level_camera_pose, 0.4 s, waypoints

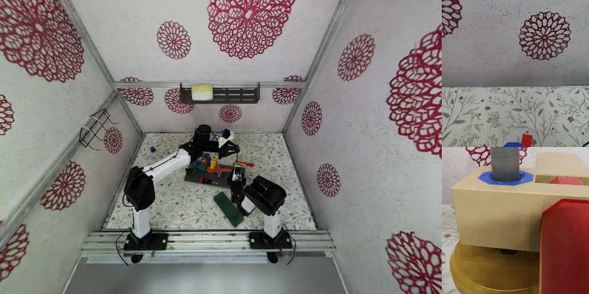R 90 774 467, 5 7 100, 100 -2 -5, 28. L 78 583 468, 98 20 2, 1 3 -100, 15. Camera 887, 0 77 64, 100 0 0
R523693367505507600600498495028 L520646367598520502501503400015

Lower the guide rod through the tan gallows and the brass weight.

R523693367505507600600498495025 L520652368598522498498501400012
